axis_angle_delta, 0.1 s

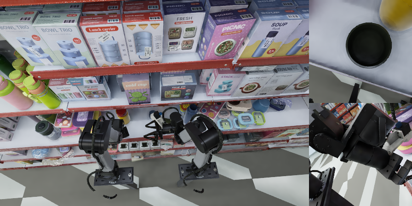R 212 40 299, 0 99 -14, 84 -8 -53, 92. L 270 242 124, 42 19 -89, 34 -94 -4, 93. Camera -119 -1 1181, 50 -1 -87, -5 -100 -2

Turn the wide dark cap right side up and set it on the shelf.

right position: -0.1 -0.2 -0.8; rotation: -0.40 0.92 0.00 2.8; gripper: 9.3
left position: 1.3 0.7 -0.8; rotation: -0.75 0.24 -0.61 3.5; gripper: 9.3
